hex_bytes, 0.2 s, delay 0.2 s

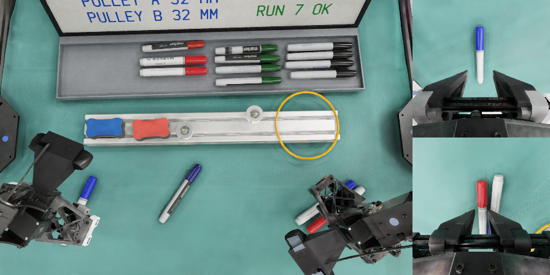R 239 662 -17, 5 100 3, -59 0 81, 22. L -252 615 -12, -1 100 2, 93 2 -37, 45. Camera 681, -1 98 20, 100 1 0

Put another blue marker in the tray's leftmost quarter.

8058037FD800800800AF18008008008008008004F4
